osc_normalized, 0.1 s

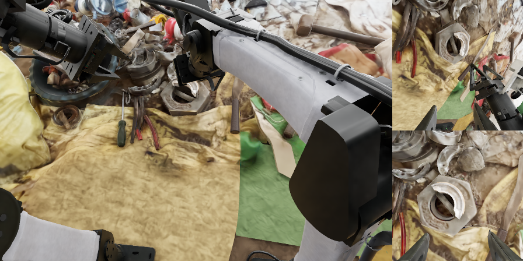R 449 44 172, 52 19 -83, 35 -94 0, 69. L 363 195 273, 40 -43 -81, 55 -60 58, 41. Camera 50 -8 570, 49 8 -87, 8 -100 -4

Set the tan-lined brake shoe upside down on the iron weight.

done
